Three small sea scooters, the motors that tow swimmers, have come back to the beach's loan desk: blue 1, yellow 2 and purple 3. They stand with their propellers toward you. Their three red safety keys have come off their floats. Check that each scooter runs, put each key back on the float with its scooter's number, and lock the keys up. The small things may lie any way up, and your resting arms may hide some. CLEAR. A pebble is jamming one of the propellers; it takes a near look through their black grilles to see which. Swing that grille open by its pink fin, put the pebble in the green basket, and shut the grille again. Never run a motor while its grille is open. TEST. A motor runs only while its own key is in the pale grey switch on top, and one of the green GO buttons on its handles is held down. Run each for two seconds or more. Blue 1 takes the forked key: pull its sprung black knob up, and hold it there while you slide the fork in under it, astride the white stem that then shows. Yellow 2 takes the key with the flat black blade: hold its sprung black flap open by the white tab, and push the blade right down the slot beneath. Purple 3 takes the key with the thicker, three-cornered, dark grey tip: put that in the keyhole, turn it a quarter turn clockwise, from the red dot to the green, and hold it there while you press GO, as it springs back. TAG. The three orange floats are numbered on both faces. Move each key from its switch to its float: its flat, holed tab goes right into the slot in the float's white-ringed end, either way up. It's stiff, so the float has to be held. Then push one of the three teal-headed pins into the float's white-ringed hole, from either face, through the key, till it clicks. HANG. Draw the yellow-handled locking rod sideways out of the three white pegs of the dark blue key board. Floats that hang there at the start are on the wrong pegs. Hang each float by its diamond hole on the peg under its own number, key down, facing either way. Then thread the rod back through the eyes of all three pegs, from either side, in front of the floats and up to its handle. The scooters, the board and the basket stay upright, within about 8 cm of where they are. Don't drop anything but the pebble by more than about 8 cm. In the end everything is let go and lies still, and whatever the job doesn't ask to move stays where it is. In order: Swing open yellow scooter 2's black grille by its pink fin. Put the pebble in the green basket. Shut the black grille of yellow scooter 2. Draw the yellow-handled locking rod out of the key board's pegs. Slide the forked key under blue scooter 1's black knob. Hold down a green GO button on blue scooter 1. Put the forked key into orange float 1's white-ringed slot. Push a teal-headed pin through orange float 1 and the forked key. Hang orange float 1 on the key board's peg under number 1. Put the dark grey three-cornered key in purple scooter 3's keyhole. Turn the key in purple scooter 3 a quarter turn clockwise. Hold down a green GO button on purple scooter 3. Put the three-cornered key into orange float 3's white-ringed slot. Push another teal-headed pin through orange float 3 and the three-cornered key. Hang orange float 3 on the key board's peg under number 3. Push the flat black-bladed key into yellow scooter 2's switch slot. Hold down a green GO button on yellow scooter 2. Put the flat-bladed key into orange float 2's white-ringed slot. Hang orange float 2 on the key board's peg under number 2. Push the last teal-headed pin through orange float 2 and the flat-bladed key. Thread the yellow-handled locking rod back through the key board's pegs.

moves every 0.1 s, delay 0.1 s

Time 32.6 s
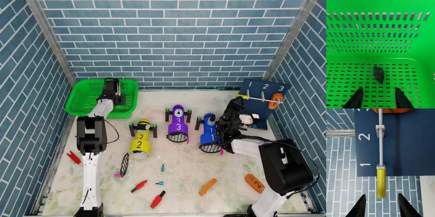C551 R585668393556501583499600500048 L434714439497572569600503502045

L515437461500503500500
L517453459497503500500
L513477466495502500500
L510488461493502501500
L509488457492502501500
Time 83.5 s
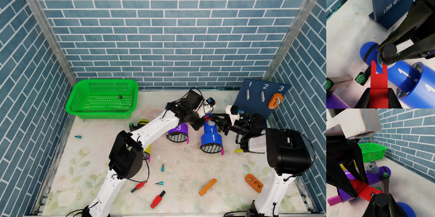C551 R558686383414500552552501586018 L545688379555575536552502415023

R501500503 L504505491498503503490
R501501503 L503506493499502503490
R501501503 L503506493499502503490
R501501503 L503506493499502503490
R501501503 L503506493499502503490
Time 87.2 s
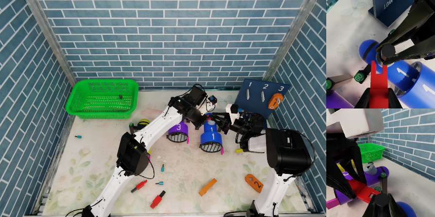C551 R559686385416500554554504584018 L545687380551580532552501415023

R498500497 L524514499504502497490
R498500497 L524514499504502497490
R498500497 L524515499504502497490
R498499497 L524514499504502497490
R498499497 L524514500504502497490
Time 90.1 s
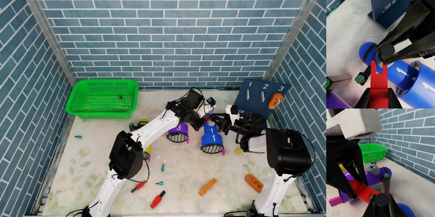C551 R558685383414499551551501586018 L545687378555576534552501414023

R502503503 L504507492499501503490
R502503503 L504508492
R502503503 L504508493
R502503503 L504510491499501503490
R502503503 L505513489499502503490
R501503503 L506515488498502504490
R501503503 L507517486498502504490
R502503503 L506517487498502504490
R502503503 L507520485498503505490
R501503503 L508522484497503505490
R502503503 L508522484497503505490
R501502503 L508522484497503505490
R501502502 L508522484497503505490
R501502502 L508522484497503505490
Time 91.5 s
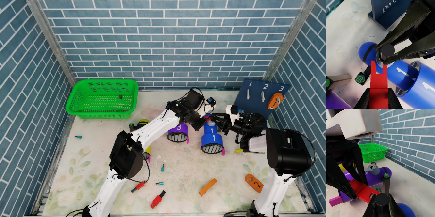C551 R558686383414500551551501586018 L545688378554576534552501415023

R501502502 L508521484497503505490
R501502502 L508521484497503505490
R501501502 L508521483497503505490
R501501502 L508521484497503505490
R501501502 L508521483497503505490
R501501502 L510520486497503504490
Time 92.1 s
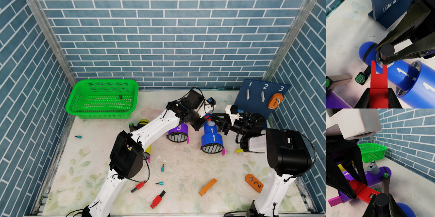C551 R558686383414500552552502586018 L545688378554577535552502415023

R501501502 L512519488497502504490
R501501502 L513519489498502504490
L514517490498502504490
L516516492499502503490
R501498499 L518515492499502502490
R501498498 L520514493
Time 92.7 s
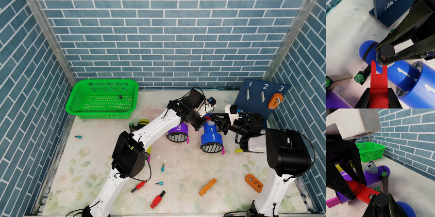C551 R558687384416501554554503584018 L545688379552578534554501416023

R501497497 L522513495
R501497497502498500490 L523513495501502500490
R500498497502498500490 L524513497
R500498497503497500490 L526512498502501499490
R500498497503497500490 L527512499503501499490
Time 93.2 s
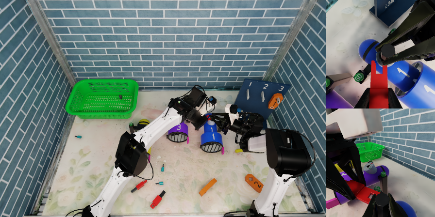C551 R558687385416501555555505584018 L545688379550580533554500416023

R499498496503497499490 L526512499504501498490
R498499496503497499490 L525514499504501498490
R498499496503497499490 L525514499504502497490
R498499497503497499490 L525514499504502497490
R498499497503498499490 L525514499504502497490
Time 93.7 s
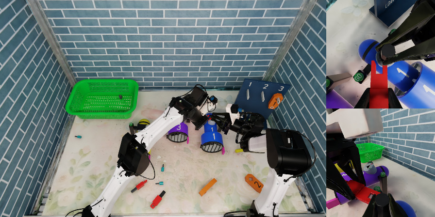C551 R559686385416501555555505584018 L546687379549581532555500416023

R498499497503498499490 L500500500500500500490
R498499498503498499490
R498499498
R498499501 L502501502
R498500502 L502502503
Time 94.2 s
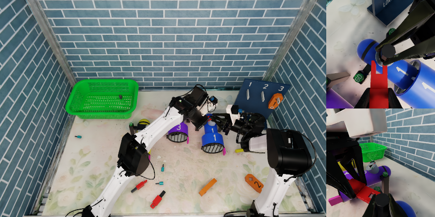C551 R559686383414500552552503586018 L546687378550581530554499416023

R499500503 L503502503
R499500503 L502502504
R499500503 L502502504
R499500503 L503502504
R499500503 L503502504
R499500503 L503502504
R499500503 L502504502504499499490
R499500503 L501507500505499499490
R499500504 L501509498506500498490
R500500505499503500490 L501511497507500499490
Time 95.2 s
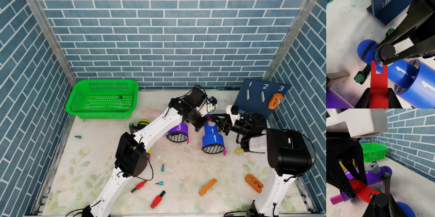C551 R558686383413500550550501587018 L545687377551580531554499416023

R501501506498504501490 L501512497506500500490
R501501506498504501490 L501511495505500501490
R501501506498504501490 L500508495504500503490
R501501506498504501490 L500505495503500503490
R501501505498504501490 L502506496502500504490
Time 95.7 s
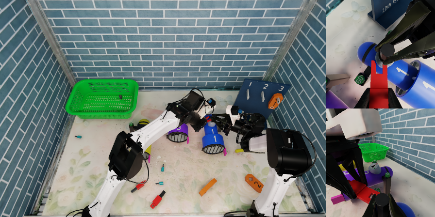C551 R558686382413500549549501587018 L545688377555576535554500416023

R501501505498504500490 L505507498502499504490
R501501505498504500490 L506508498502499504490
R501502505498504500490 L506508498502500504490
R501502505498504500490 L506508498502500503490
R501502505498504500490 L505508498502500503490
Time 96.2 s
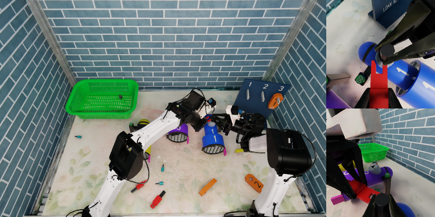C551 R558686382413500550550501587018 L545688377554577535554501416023

R501502505498504500490 L506509498502500503490
R501502505498504500490 L506509498502500503490
R501502505498504500490 L505508498502500503490
R501502505498504500490 L506508498502500503490
R501502505498504500490 L506508498502500503490
R504507503496503500490 L496500507504497502490
R508512502494503500490 L487492515507493501490
R510516500493503500490 L479485522509491501490
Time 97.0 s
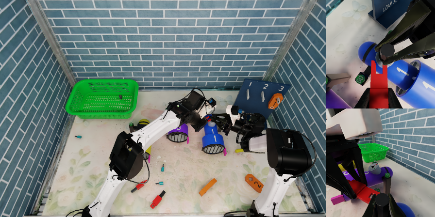C551 R558686382413499550550501587018 L545687377553577535554501416023

R510516500493503500490 L478486519509491501490
R509516500493503500490 L476486516508492501490
R508515500493503500490 L479488512507492502490
R507514500494502500490 L482489509505492503490
R506513500494502500490 L484492506504492505490
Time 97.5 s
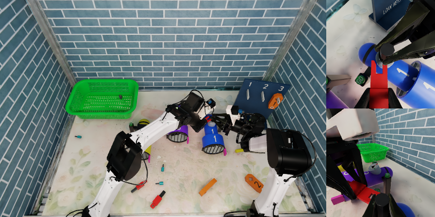C551 R558685382413499549549501587018 L545688377555574537554502416023

R505511500495502500490 L486494503503492505490
R504510500496502500490 L488496501502493506490
R503508500496501500490 L490499498501493506490
R503507500497501500490 L491500496500494506490
R502506500 L493502494500495506490
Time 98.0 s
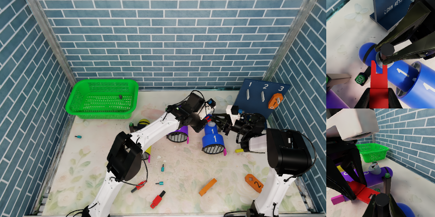C551 R558685382413499549549501587018 L545688377554575539556502417023

R502505500 L493503494499496505490
R502504500498501500490 L494505492499497505490
R501503500 L496506490498498505490
R501503500499500500490 L496507489498499506490
R501502500 L497508489498500506490
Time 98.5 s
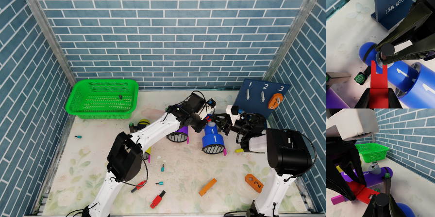C551 R558685382413499549549501587018 L545688377553575539558502418023

R500501501 L497509488498500506490
L498509488498500505490
L498509488498500505490
L497509488498500506490
L497509488498501506490
L497509488498501506490
L497509488498501506490
L497509488498501506490
L497509488498501506490
R502508499496500500515 L494500499502497504490
R504516498493501500515 L490490511505494502490
R507523497490501501513 L486481522509491500490
R509533494485502501500 L482477533511488499490
